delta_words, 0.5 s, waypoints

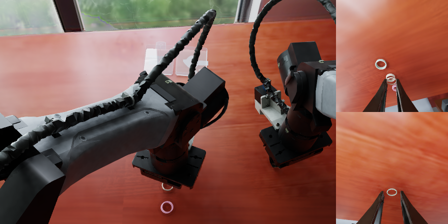R 207 682 298, 0 100 0, 93 0 37, 35. L 3 668 255, 2 100 0, 92 -2 -38, 20. Camera 696, 0 87 50, 100 0 0

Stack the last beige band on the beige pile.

R away 1 tipaway 0 open 1 L left 5 down 8 near 6 tipnear 1 tipleft 1 close 4
